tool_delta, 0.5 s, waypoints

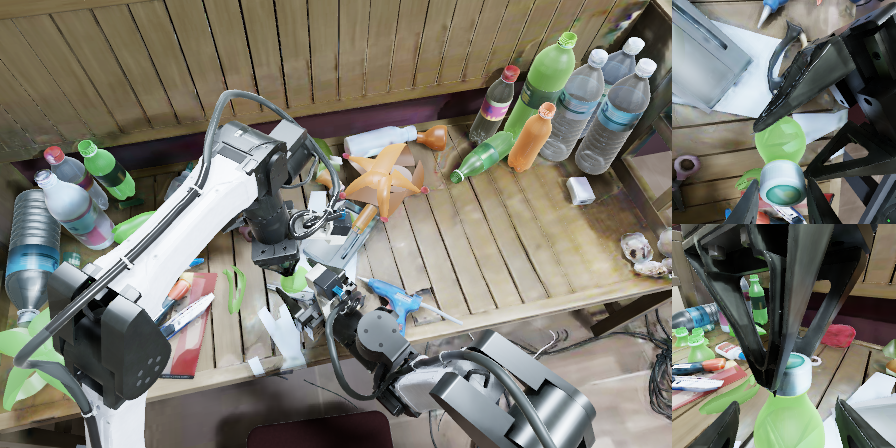R -65 694 289, -71 1 70, 70 0 71, 66. L -80 656 303, 14 98 -15, 12 -17 -98, 32. Camera 797, 0 87 49, 100 0 0

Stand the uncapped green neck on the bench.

R501500513500500500491 L501499500500500500489
